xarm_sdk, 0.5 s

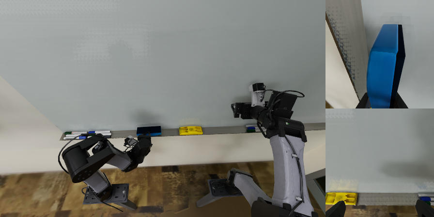R 281 -355 316, 84 1 -54, 1 -100 0, 92. L 289 108 61, 90 -21 -39, 40 0 92, 28. Camera -127 35 811, 63 -3 -77, -4 -100 0
right.set_servo_cartesian([280.6, -355.2, 316.0, -179.5, -57.5, 0.0])
right.set_gripper_position(850)
left.set_servo_cartesian([288.5, 107.5, 60.9, 113.2, 4.9, 78.9])
left.set_gripper_position(261)

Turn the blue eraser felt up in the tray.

right.set_servo_cartesian([280.6, -355.2, 316.1, -179.5, -57.5, 0.0])
left.set_servo_cartesian([287.5, 107.1, 56.7, 114.2, 4.3, 78.6])
left.set_gripper_position(196)
